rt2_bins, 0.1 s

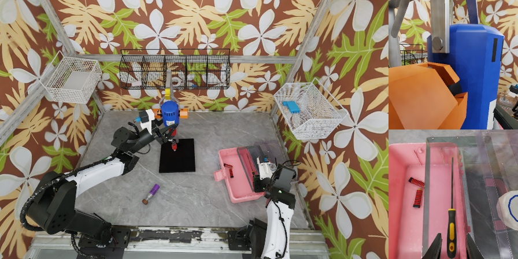R 231 -347 110, 68 6 -73, 11 -99 1, 28. L 350 30 352, 50 -82 29, -85 -52 -1, 62. Camera -127 -66 871, 64 1 -77, 2 -100 0

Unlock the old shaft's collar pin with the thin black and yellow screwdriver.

0 128 129 124 129 129 129 177 128 128 128 128 128 128 120
